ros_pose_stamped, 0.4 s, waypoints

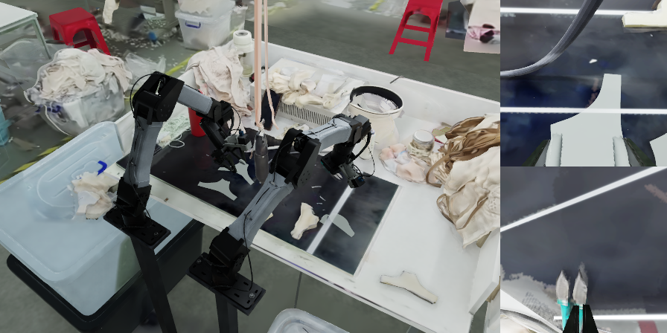R 546 -215 18, 21 21 -95, -93 34 -13, 5. L 375 61 29, 2 -67 -74, -100 -7 4, 59. Camera -423 -553 944, 60 43 -68, 58 -82 0
right_pose: {position: {x: 0.5460, y: -0.2153, z: 0.0184}, orientation: {x: -0.576, y: 0.804, z: 0.024, w: 0.150}}
right_gripper: {position: 0.0049}
left_pose: {position: {x: 0.3751, y: 0.0607, z: 0.0287}, orientation: {x: 0.689, y: -0.629, z: 0.251, w: 0.260}}
left_gripper: {position: 0.0590}

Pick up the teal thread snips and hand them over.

right_pose: {position: {x: 0.5426, y: -0.2158, z: 0.0142}, orientation: {x: -0.575, y: 0.805, z: 0.028, w: 0.142}}
right_gripper: {position: 0.0005}
left_pose: {position: {x: 0.3783, y: 0.0623, z: 0.0189}, orientation: {x: 0.671, y: -0.659, z: 0.237, w: 0.243}}
left_gripper: {position: 0.0539}
